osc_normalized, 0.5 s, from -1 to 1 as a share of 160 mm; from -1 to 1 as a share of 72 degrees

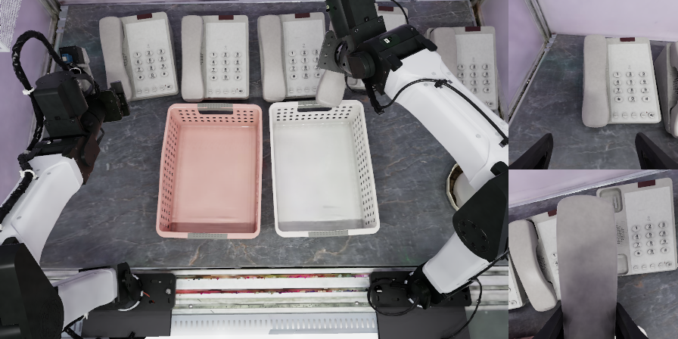R 453 -141 181, 61 -4 -79, -19 -98 -11, 44. L 404 354 146, 82 13 -55, 14 -99 -3, 77. Camera 16 28 796, 30 1 -95, -1 -100 -1

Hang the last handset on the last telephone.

[0.440, -0.217, -0.389, -0.079, 0.008, 0.008, 1.00, 0.000, 0.000, 0.000, 0.000, 0.000, 0.000, -0.67]
